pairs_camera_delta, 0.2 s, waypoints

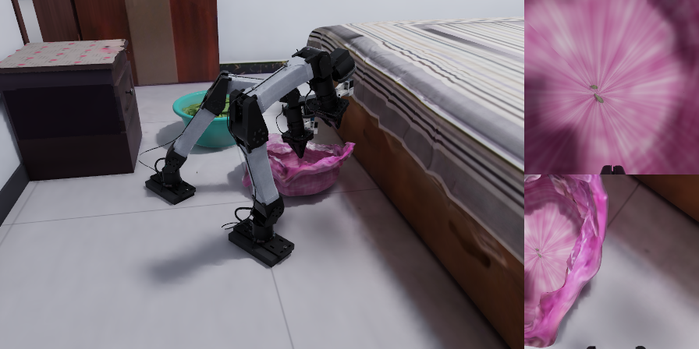R 218 -153 1208, 32 58 75, 73 35 -58, 23. L 142 -73 1467, 19 85 50, 75 20 -63, 3. Camera 797, 0 -87 -50

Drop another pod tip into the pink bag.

R: position x=+0 y=+0 z=+0 rotation rx=+0.0 ry=+0.0 rz=+0.0 grip=+1 | L: position x=+4 y=+24 z=+9 rotation rx=+0.0 ry=-1.4 rz=+0.4 grip=-2
